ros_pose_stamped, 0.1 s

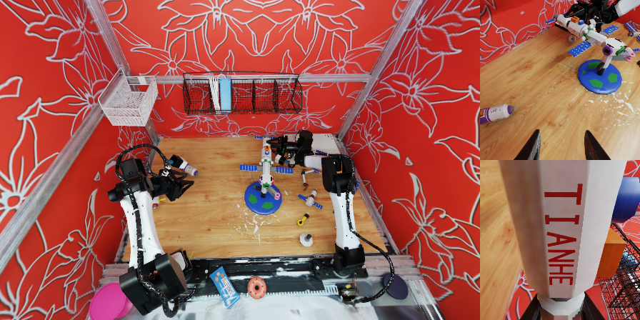R 545 -75 148, 20 98 -1, 2 0 100, 38. L 259 275 264, 58 -64 -51, -75 -67 -1, 42. Camera -148 96 863, 64 -2 -77, -3 -100 1
right_pose: {position: {x: 0.5448, y: -0.0750, z: 0.1482}, orientation: {x: 0.078, y: 0.706, z: 0.701, w: 0.067}}
right_gripper: {position: 0.0377}
left_pose: {position: {x: 0.2594, y: 0.2753, z: 0.2635}, orientation: {x: 0.791, y: -0.357, z: 0.456, w: 0.198}}
left_gripper: {position: 0.0422}

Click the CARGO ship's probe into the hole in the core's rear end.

right_pose: {position: {x: 0.5429, y: -0.0739, z: 0.1499}, orientation: {x: 0.074, y: 0.705, z: 0.702, w: 0.066}}
right_gripper: {position: 0.0000}
left_pose: {position: {x: 0.2594, y: 0.2754, z: 0.2637}, orientation: {x: 0.791, y: -0.357, z: 0.456, w: 0.198}}
